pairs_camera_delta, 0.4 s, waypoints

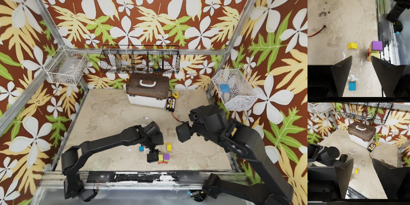R 151 81 568, -34 -15 93, 90 -33 28, 47. L 29 262 756, 55 50 67, 5 78 -62, 48. Camera 881, 0 -63 -78

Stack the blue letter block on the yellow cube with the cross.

R: position x=+0 y=+0 z=+0 rotation rx=-0.1 ry=+0.0 rz=+0.0 grip=-1 | L: position x=-138 y=-32 z=+83 rotation rx=-0.2 ry=-7.7 rz=-4.1 grip=-1
